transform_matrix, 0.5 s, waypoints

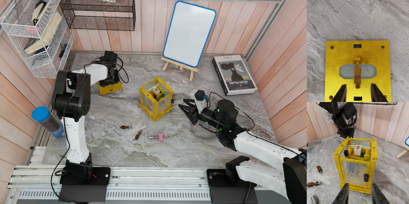R 267 -98 180, 62 76 -20, 78 -63 0, 29. L 485 271 49, 46 19 -86, 37 -93 -1, 34. Camera -151 41 839, 54 -2 -84, 1 -100 2
right matrix: 0.123 0.776 0.618 0.267 0.156 -0.631 0.760 -0.098 0.980 0.003 -0.199 0.180; gripper: 0.029
left matrix: 0.804 0.371 0.464 0.485 0.317 -0.929 0.192 0.271 0.502 -0.007 -0.865 0.049; gripper: 0.034

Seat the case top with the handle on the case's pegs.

right matrix: 0.124 0.776 0.618 0.267 0.159 -0.630 0.760 -0.098 0.979 0.003 -0.201 0.181
left matrix: 0.799 0.359 0.483 0.500 0.314 -0.933 0.175 0.280 0.514 0.012 -0.858 0.033; gripper: 0.035
